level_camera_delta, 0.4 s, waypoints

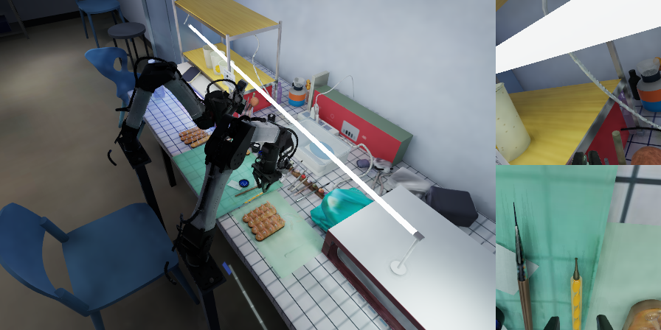R 51 869 768, -14 98 -12, 61 -1 -80, 24. L -27 693 1152, 45 -10 89, 84 39 -39, 4. Camera 907, 0 70 72, 100 1 0

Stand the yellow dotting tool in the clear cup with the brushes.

R506512506504501498500 L510555517484498498496
